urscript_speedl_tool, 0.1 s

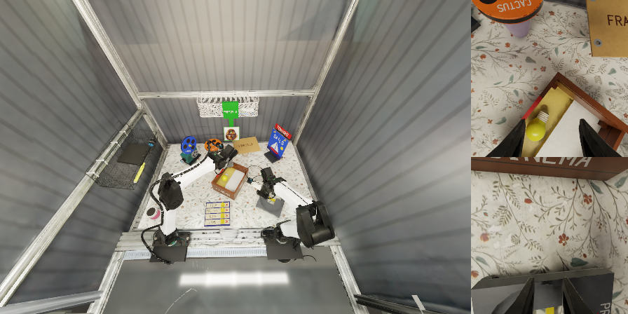R 140 834 387, -22 94 27, 47 -14 87, 30. L -83 727 542, -1 80 60, 98 -10 15, 55. Camera 901, -2 78 63, 100 2 0

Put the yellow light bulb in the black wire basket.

speedl(in_tool([0.000, 0.000, 0.000, 0.00, 0.00, 0.00]), a=5) # right
rq_move(175) # right
speedl(in_tool([-0.132, -0.047, 0.014, 0.10, -0.36, -0.41]), a=5) # left
rq_move(105) # left
